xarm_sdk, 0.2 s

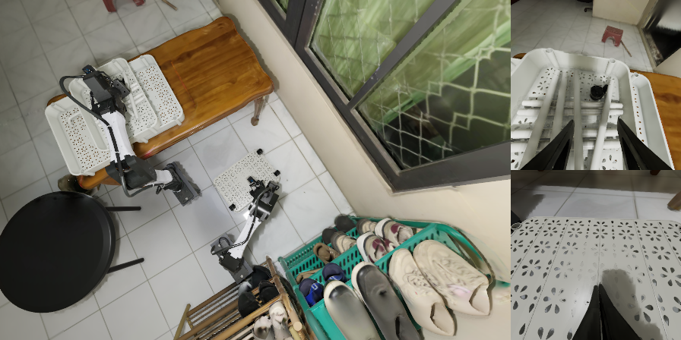R 316 42 72, -9 81 -58, 100 8 -4, 0. L 81 646 600, 9 80 -59, 99 -3 12, 55. Camera 236 -124 1402, 12 16 -98, 79 -62 0
right.set_servo_cartesian([316.4, 42.5, 72.1, -176.2, -54.7, 91.6])
right.set_gripper_position(0)
left.set_servo_cartesian([80.9, 645.8, 599.6, 169.0, -52.8, 97.0])
left.set_gripper_position(510)

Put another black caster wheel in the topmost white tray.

right.set_servo_cartesian([306.0, 31.1, 46.6, -174.9, -49.1, 89.3])
left.set_servo_cartesian([66.8, 616.3, 632.8, 168.1, -55.5, 99.3])
left.set_gripper_position(519)
